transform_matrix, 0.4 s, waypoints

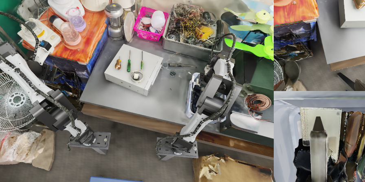R 333 -368 92, 7 -2 -100, -16 -99 1, 19. L 236 387 281, 53 -21 -82, -34 -94 2, 92. Camera -156 -18 884, 47 3 -88, 9 -100 2
right matrix: 0.985 -0.160 0.070 0.333 -0.159 -0.987 -0.023 -0.368 0.073 0.011 -0.997 0.092; gripper: 0.019
left matrix: 0.777 -0.341 0.529 0.236 -0.270 -0.940 -0.210 0.387 0.568 0.021 -0.823 0.281; gripper: 0.092

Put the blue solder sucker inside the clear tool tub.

right matrix: 0.985 -0.149 0.090 0.340 -0.149 -0.989 -0.014 -0.370 0.091 0.001 -0.996 0.074; gripper: 0.005
left matrix: 0.777 -0.341 0.530 0.236 -0.270 -0.940 -0.209 0.387 0.569 0.019 -0.822 0.282; gripper: 0.093
